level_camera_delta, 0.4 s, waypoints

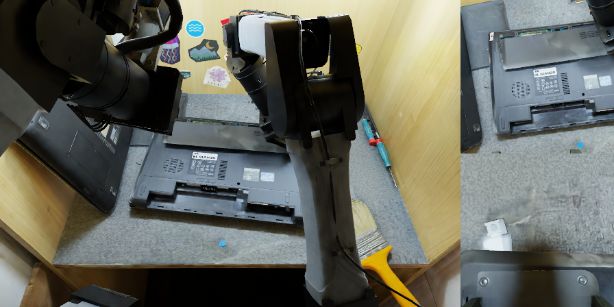R 139 502 462, 56 81 -20, -8 -19 -98, 73. L -91 288 312, 14 80 58, 97 0 -23, 46. Camera 550, 1 77 64, 100 -1 0

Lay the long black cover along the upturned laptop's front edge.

R496486512512507501489 L500500500500500500500
